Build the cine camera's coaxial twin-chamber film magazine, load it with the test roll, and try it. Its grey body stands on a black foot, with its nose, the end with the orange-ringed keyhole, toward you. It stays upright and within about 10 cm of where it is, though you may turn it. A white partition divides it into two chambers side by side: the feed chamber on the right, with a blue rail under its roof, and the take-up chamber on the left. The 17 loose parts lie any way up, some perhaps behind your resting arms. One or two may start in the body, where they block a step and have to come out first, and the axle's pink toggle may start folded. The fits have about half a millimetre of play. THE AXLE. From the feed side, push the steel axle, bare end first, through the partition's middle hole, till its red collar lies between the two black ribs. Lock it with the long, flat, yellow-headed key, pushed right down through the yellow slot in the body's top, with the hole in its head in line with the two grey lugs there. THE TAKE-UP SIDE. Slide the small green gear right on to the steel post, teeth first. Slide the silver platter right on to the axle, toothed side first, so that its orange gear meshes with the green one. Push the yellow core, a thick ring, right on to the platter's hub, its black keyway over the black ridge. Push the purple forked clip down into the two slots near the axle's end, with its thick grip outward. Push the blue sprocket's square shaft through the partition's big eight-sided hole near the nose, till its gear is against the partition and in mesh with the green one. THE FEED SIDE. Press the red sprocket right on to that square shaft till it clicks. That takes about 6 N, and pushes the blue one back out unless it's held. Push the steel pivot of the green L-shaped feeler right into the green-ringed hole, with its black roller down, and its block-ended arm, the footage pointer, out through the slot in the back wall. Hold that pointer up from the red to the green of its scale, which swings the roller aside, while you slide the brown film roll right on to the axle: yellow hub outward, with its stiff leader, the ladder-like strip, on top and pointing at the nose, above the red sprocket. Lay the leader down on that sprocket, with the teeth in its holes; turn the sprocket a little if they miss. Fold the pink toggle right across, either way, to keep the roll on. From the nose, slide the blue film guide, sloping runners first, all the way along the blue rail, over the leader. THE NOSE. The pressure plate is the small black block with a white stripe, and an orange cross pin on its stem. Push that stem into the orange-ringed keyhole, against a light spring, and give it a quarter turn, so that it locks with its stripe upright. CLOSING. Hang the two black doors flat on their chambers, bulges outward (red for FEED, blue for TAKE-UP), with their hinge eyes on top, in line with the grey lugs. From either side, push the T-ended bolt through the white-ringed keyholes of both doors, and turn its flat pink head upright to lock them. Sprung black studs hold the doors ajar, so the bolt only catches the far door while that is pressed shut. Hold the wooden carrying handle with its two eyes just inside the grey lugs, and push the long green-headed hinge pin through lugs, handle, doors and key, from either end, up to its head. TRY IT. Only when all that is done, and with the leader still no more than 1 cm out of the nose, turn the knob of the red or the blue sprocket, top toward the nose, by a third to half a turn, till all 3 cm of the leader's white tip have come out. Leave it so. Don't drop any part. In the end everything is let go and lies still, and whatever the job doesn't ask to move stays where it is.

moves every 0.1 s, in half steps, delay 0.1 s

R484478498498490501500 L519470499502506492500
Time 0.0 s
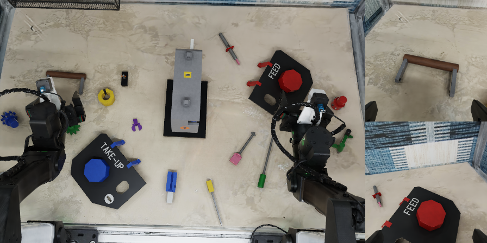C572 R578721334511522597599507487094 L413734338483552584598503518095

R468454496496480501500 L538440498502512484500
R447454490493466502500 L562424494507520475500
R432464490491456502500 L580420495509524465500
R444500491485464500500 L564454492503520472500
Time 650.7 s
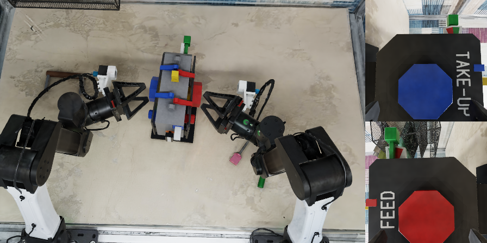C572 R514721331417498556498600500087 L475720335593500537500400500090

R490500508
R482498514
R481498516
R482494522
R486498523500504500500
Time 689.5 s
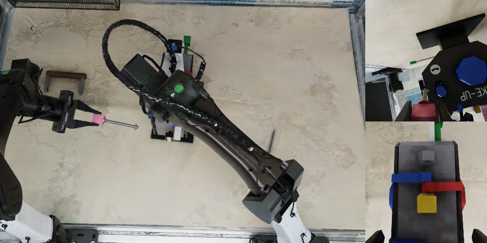C572 R494697328506586550599499489093 L446717318583556497519477596024

R501494498 L506538518462486488490
R501494498 L519524507468488489490
R500494500 L528512497472490488490
R500494500 L536506491474492489490
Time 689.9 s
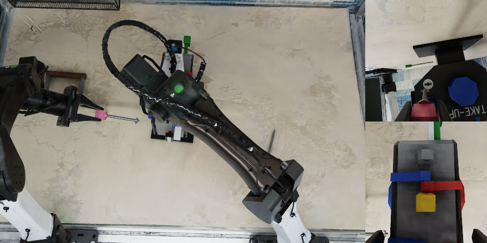C572 R494697327507586550599499489093 L445725323583556496514486598024

R500494500 L537506485472494488490
R500494500 L538506481472494488490
R500494500 L534508480472494488490
R500496500 L531508477472494488490
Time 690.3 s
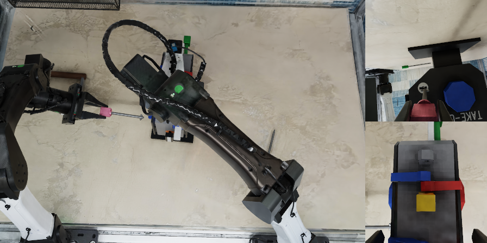C572 R494696328506586550599499489093 L448726325583555496513487598024

L531510475472496488490
L530510473470496488490
L526506472472496488490
L523502469474496489490
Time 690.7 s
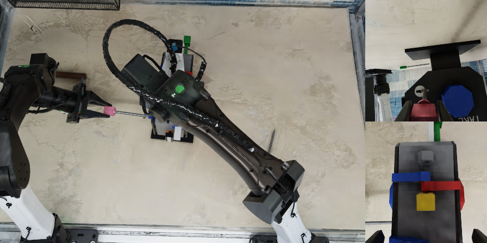C572 R494696327506586551599499489093 L450728326583555495512489599024

L519498468474496489490
L519498468476498489490
L519496468476498489490
L519496468476498489490
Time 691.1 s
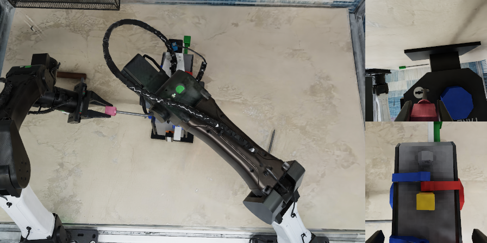C572 R494696327506586551599499489093 L451729326584554495512490599024

L515496469478498490490
L509498475481498493490
L504498485488498497490
L502498492494500498490
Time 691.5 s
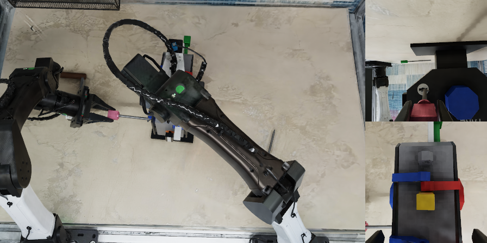C572 R494696327506586551599499489093 L453728322586550492510499599024

hold
hold
hold
hold
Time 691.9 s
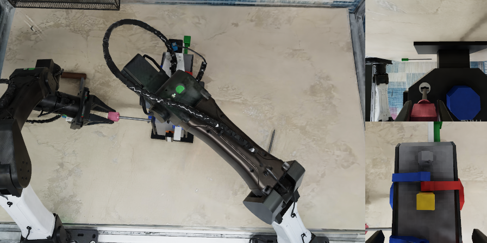C572 R494696327506586551599500489093 L453728322586550491510501599024

hold
R501518511498502499500
R503528521
R503536528496504499500
R502534525
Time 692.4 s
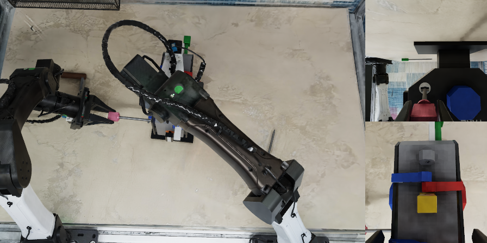C572 R494698328506586550599500489093 L453728321586550491510501599024

R503534526
R500542523
R499544520495500497500
R498534516
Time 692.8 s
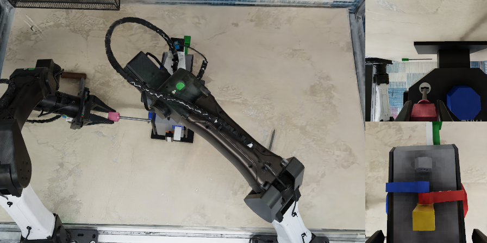C572 R495700331506586550599500487093 L453728321586550491511500599024

R497534518
R500540516495498497500
R502544517495498497500
R502542517495498497500
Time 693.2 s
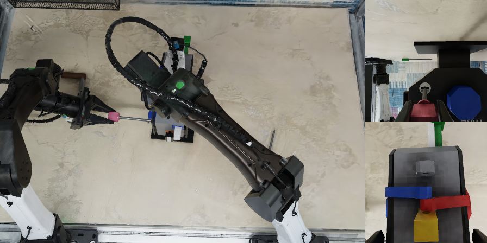C572 R495702332506586550599500488093 L453728321586550491511500599024

R500530515
R498520514
R499520510
R502520509
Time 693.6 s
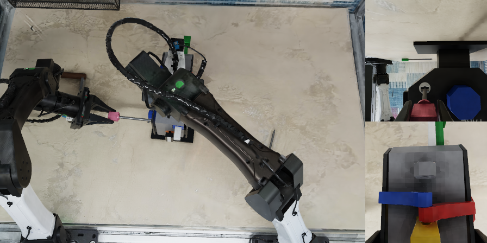C572 R495703333505586551599501488093 L453728322586550491511500599024

R502520509
R502522507495500497500
R502520507
R499520504
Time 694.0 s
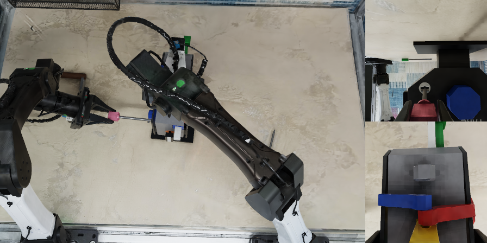C572 R495704333505586550599501488093 L453728322586550491511500599024

R498516501
R498508501
hold
R500494500
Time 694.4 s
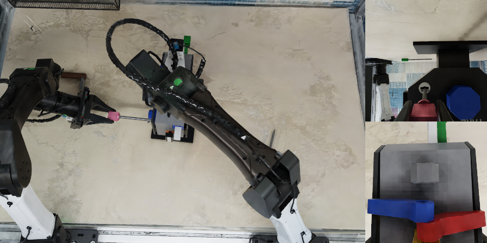C572 R495707334507587548599499488093 L453728322586550491511500599024

R500494500
R501496498
hold
hold
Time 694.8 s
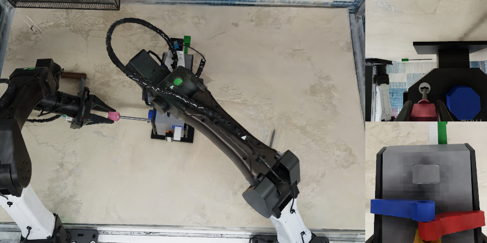C572 R495706334506587549599499488093 L453728322586550491511500599024

R500498500500500500489
R500498500502500501489
R500498500502500501493
hold
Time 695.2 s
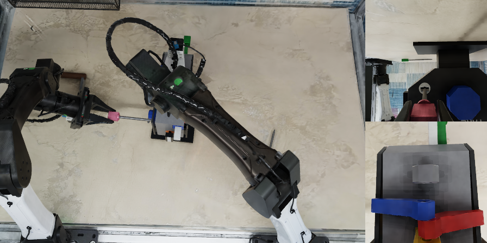C572 R495706334506587549599499488083 L453728322586550491511500599024

R502500501500500500460
R502500501500500500460
R502500501500500500460
R500500500500500500460
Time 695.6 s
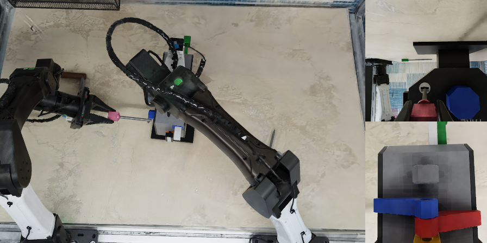C572 R495706334506587549599499488076 L453728322586550491511500599024

R500500500500500500460
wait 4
L506500500
L511500499
L513500499
L515500498
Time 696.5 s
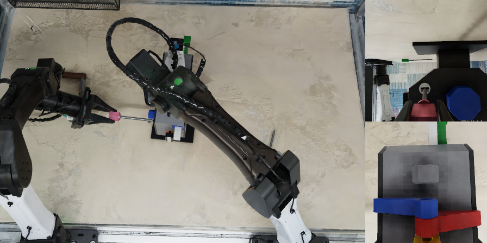C572 R495706334506587549599499488076 L454728322586550490512499599024

L516500496
L516500494
L510498492
L506496493
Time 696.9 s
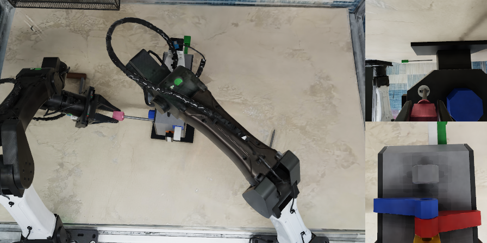C572 R495706334506587549599499488076 L456729322586551490512499599024

L502492494
L502492492
L500492492
L500492492
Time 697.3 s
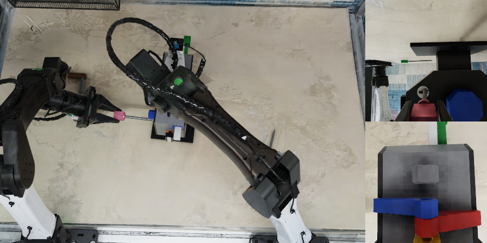C572 R495706334506587549599499488076 L456729322586551490512500599024

L502490494
L501490496
L501490498
L500494500
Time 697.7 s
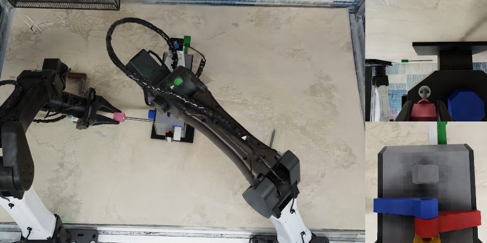C572 R495706334506587549599499488076 L456729321586551491511500599024

hold
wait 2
L499498502499500496490
L498498501497498495490
hold
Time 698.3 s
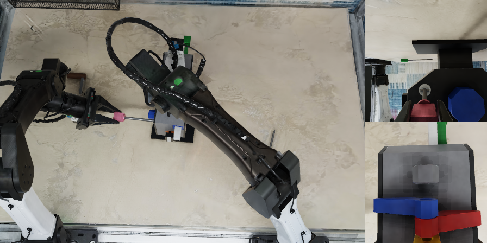C572 R495706334506587549599499488076 L457728321586550491511499599024

hold
hold
L496504501
L496504501
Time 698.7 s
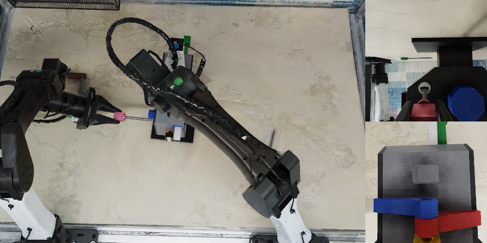C572 R495706334506587549599499488076 L457728321587549491511500599024

L498504501
L499504502
L499504502
L499504502
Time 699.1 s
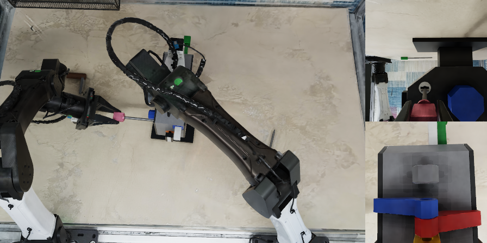C572 R495706334506587549599499488076 L456728321587549491510501599024

hold
hold
hold
hold
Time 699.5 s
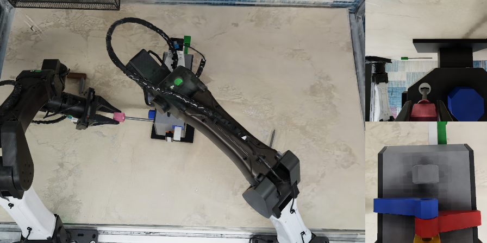C572 R495706334506587549599499488076 L456728321587549491510501599024

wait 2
L504500501
L508500500501502502490
L513500499
L517500498
L519500499
L521500497
L518500496
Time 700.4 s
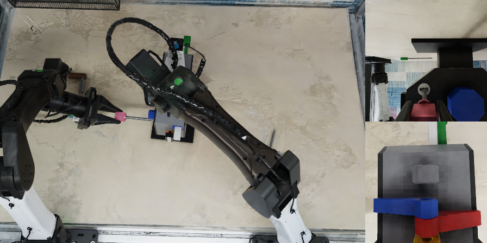C572 R495706334506587549599499488076 L458728322587549490511501599024

L514498495
L514498495
L513498497
L513498497
